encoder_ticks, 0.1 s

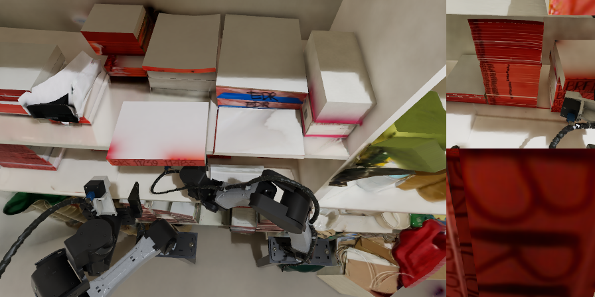R joints 67 113 57 47 62 -84, 315 138 177, 99 9 -7, 7 4 100, 77. L joints -42 5 61 -80 -45 -17, 95 306 312, 96 9 -28, 9 -100 0, 82. Camera -96 39 887, 48 1 -87, 5 -100 1
2811,3337,2695,2586,2750,1093,77,1565,2102,2742,1141,1533,1853,82

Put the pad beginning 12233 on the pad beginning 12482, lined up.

2811,3337,2699,2591,2752,1091,78,1565,2102,2742,1141,1533,1853,82
